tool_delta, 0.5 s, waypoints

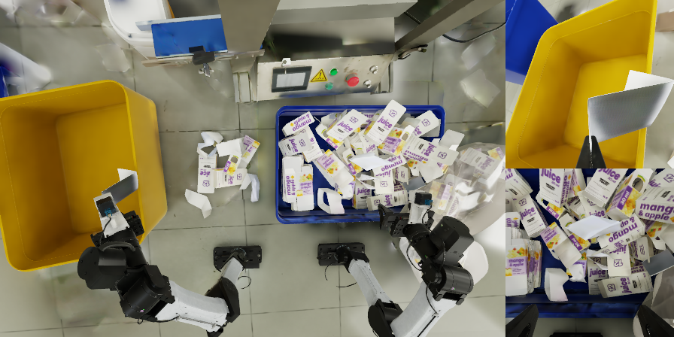R 485 749 -203, -1 89 45, 100 0 1, 95. L -315 652 -168, -54 63 56, 84 47 29, 1. Camera 1063, 6 99 -11, 100 -6 0

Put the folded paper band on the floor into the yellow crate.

R500500500 L502461546510503485499
